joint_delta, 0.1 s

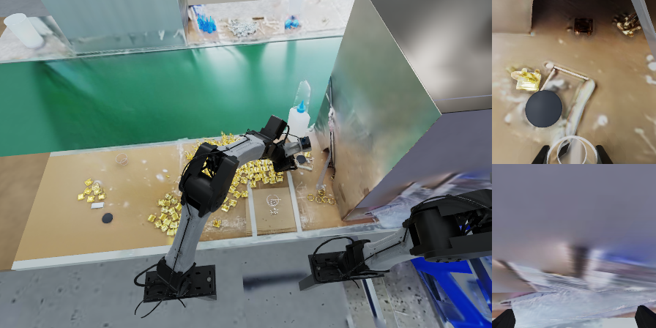R joints -98 94 80 -86 -56 -104, 105 -531 224, 84 -2 -55, 0 -100 3, 95. L joints -40 131 93 -23 30 39, 358 -154 31, 2 -65 -76, -100 -4 1, 37. Camera -93 47 840, 50 -3 -87, -10 -100 -2

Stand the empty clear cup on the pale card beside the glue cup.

L499465512466501498494
